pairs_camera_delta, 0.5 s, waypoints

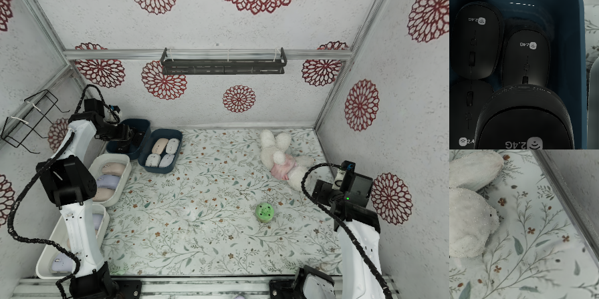R 364 143 687, 28 -4 96, 92 30 -26, 84. L -463 -62 926, 10 14 98, 99 -2 -10, 59. Camera 796, 0 -64 -77

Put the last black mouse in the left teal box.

R: rotation rx=+0.0 ry=+0.0 rz=+0.0 grip=+1 | L: position x=+6 y=+29 z=+40 rotation rx=+0.6 ry=+1.2 rz=+0.9 grip=-14
